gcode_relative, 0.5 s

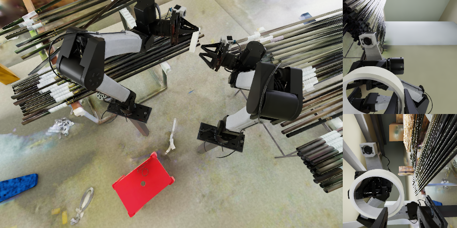R 275 -39 204, 15 99 0, -2 0 -100, 42. L 283 8 285, 18 -98 1, 1 1 100, 10. Camera -202 -49 712, 32 10 -94, 30 -96 0

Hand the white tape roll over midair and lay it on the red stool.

T1 G91 G1 X-0.3 Y18.3 Z0.5 A0.0 B0.0 C-0.3 S41.6
T2 G91 G1 X-0.2 Y-0.1 Z-0.4 A0.0 B0.0 C0.0 S0.0
